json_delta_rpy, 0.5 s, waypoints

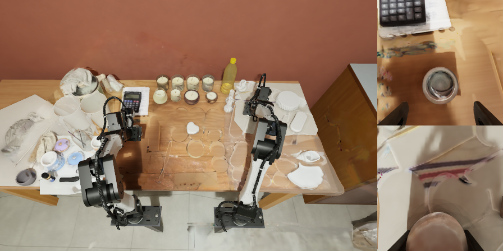R 538 -344 31, 51 -8 -86, -23 -97 -5, 57. L 378 276 77, 60 -7 -80, -12 -99 0, 76. Camera -110 -14 948, 51 2 -86, 2 -100 -1

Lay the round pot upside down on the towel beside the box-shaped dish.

{"right": {"position": {"x": 13.3, "y": -11.9, "z": 15.0}, "rotation": {"roll": -3.8, "pitch": -3.9, "yaw": -0.6}, "grip": 0.44}, "left": {"position": {"x": 0.0, "y": 0.0, "z": -0.1}}}
